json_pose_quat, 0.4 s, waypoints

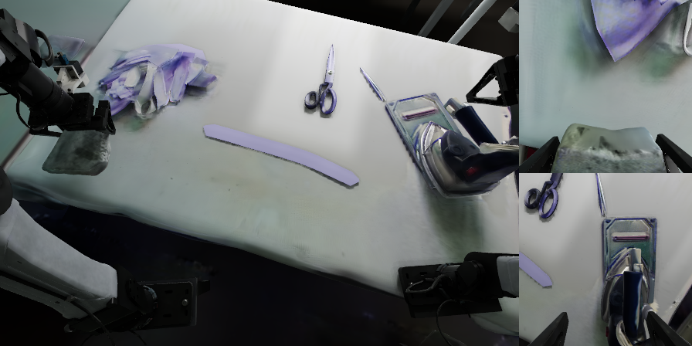R 301 -325 233, 32 6 -94, 18 -98 0, 75. L 354 433 70, 4 -1 -100, 3 -100 1, 94. Camera 46 99 564, 36 -6 -93, -6 -100 4
{"right": {"position": [0.301, -0.325, 0.233], "rotation": [0.014, -0.982, -0.091, -0.166], "gripper": 0.075}, "left": {"position": [0.354, 0.433, 0.070], "rotation": [0.003, 1.000, 0.013, 0.021], "gripper": 0.094}}

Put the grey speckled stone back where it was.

{"right": {"position": [0.301, -0.324, 0.231], "rotation": [0.017, -0.983, -0.091, -0.161], "gripper": 0.076}, "left": {"position": [0.364, 0.457, 0.037], "rotation": [0.000, 0.999, -0.012, 0.043], "gripper": 0.053}}
